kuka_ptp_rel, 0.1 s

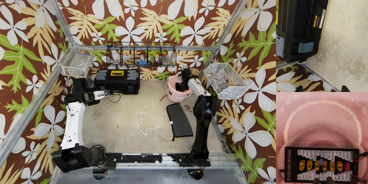R joints 0 131 119 -54 0 -1, 540 -301 104, 37 0 -93, 1 -100 0, 6. L joints 11 74 80 -56 15 86, 337 334 277, 64 -12 -76, -76 -21 -61, 45. Camera -116 65 882, 63 0 -78, 0 -100 0

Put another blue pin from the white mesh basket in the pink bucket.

R: PTP_REL {A1 0.00, A2 0.38, A3 0.21, A4 -0.19, A5 0.00, A6 0.00}
R: GRIP(0.0)
L: GRIP(44.7)
